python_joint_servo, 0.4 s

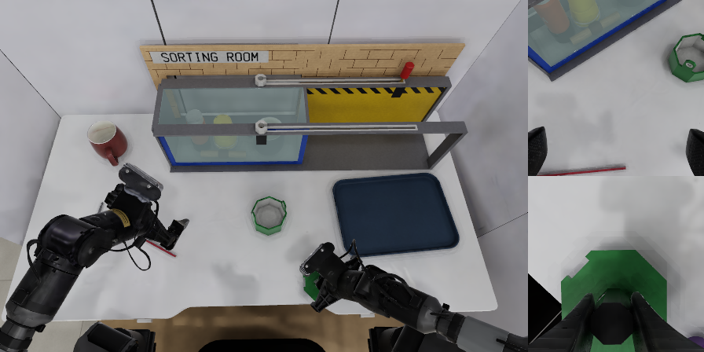R joints 55 66 -27 -5 37 12, 136 -142 62, 23 24 -94, 71 -70 0, 24. L joints -23 57 -58 -3 59 13, 241 198 242, 52 -27 -81, -55 -83 -7, 100. Camera 2 2 868, 45 -1 -89, 0 -100 1
right.servo_j([0.960, 1.146, -0.478, -0.095, 0.654, 0.208])
right.gripper.move(0.024)
left.servo_j([-0.396, 0.997, -1.020, -0.044, 1.022, 0.228])
left.gripper.move(0.100)

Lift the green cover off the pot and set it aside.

right.servo_j([0.973, 1.194, -0.400, -0.132, 0.521, 0.258])
right.gripper.move(0.013)
left.servo_j([-0.589, 1.476, -1.264, -0.075, 0.984, 0.372])
